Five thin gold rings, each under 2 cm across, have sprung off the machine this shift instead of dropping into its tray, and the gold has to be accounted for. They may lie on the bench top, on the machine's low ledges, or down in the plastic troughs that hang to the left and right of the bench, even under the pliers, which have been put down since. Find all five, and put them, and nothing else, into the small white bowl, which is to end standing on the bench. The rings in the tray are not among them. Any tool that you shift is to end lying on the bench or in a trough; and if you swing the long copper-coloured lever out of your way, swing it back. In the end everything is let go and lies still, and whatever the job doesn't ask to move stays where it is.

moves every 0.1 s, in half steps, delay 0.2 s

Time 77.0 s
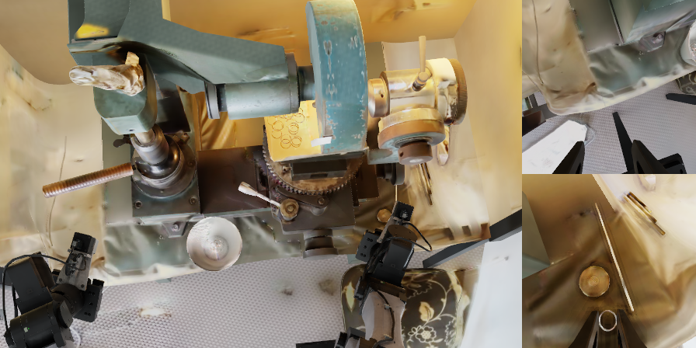C574 R566839314520576561594503466018 L420803285510591539597499476045

R495508493
R493508493
R493508493
R495508493
R495508493
R495508493
R495508493
R495508493
R493508493
R493508493
R495508493
R495498495500498500500
R496488497504498499500
R498470500513498496500
R501452506519498493500
R505434507522496490500
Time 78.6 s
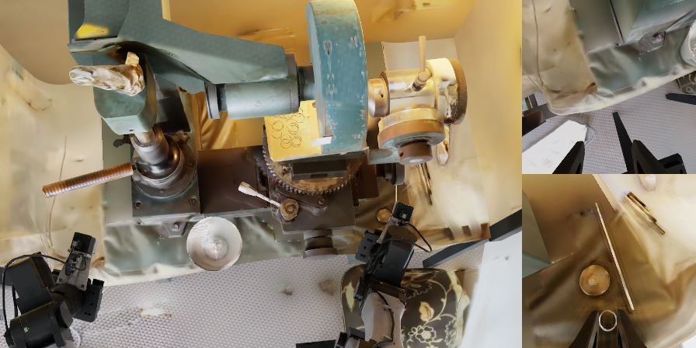C574 R565839314520576562594503466018 L420803285510591539597499476045

R510416514523494486500
R512412502519490483500
R512414490511490484500
R507414481507490483500
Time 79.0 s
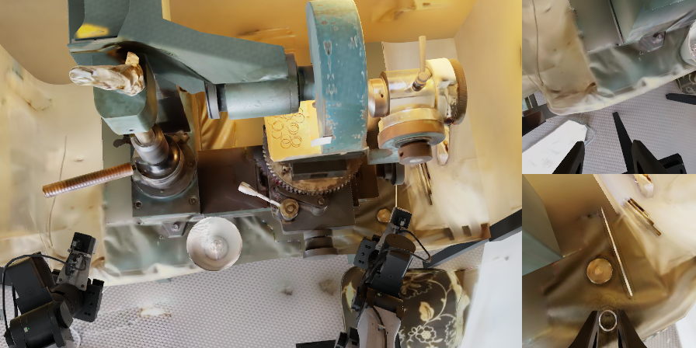C574 R564835311520573565595503468018 L420803285510591539597499476045

R500410478507488485500
R489414470504488487500
R482420460502488488500
R469424456502486490500
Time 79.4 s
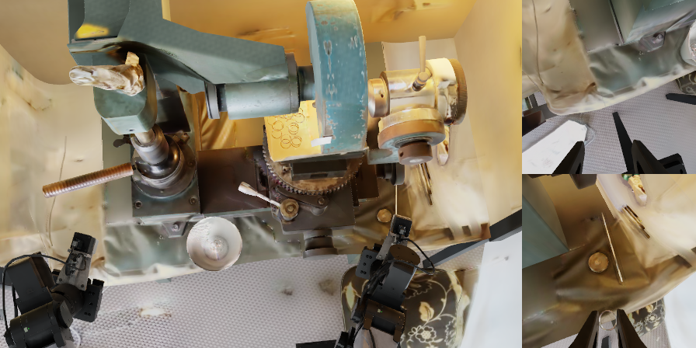C574 R564827305521573566596498471018 L420803285510591539597499476045

R457426452501484492500
R440426447501478496500
R433426442500476498500
R425428441500468500500
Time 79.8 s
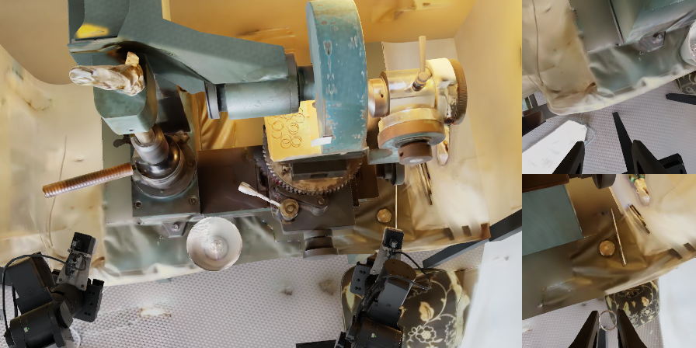C574 R558819297517574566598496479018 L420803285510591539597500476045

R423430440500462500500
R417430453502450500500
R412426469506442499500
R400428489511434496500
